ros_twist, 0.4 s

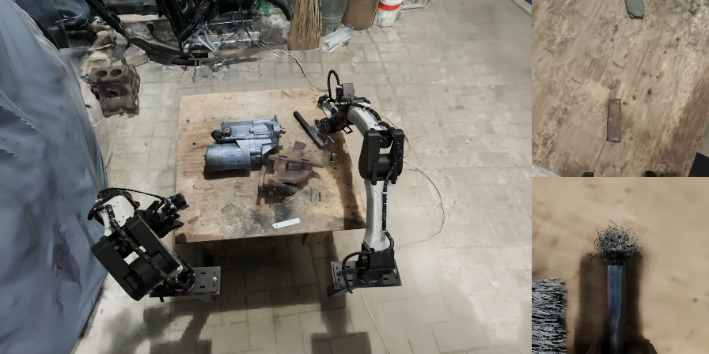R 561 -237 14, 36 19 -91, 43 -90 -2, 24. L 176 305 60, 26 -53 -81, -89 -46 1, 28. Camera -142 49 900, 48 -3 -87, -4 -100 1

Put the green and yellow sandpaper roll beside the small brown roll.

right_twist: {linear: {x: -0.034, y: -0.015, z: 0.078}, angular: {x: 0.00, y: 0.00, z: 0.01}}
right_gripper: {position: 0.025}
left_twist: {linear: {x: 0.000, y: 0.000, z: 0.000}, angular: {x: 0.00, y: 0.00, z: 0.00}}
left_gripper: {position: 0.028}
